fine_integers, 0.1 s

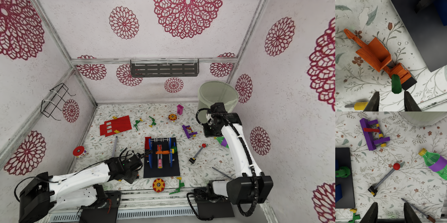R 270 -303 233, 31 -1 -95, 0 -100 1, 35. L 119 152 54, 20 -6 -98, -52 -85 -6, 31. Camera -116 -46 884, 65 -3 -76, -4 -100 0
27042,-30334,23292,30974,-22,4886,3549,11902,15188,5378,30022,-8601,3297,3060

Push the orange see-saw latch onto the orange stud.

27042,-30338,23292,30974,-24,4886,3620,12504,14273,4722,29643,-8599,3671,3090
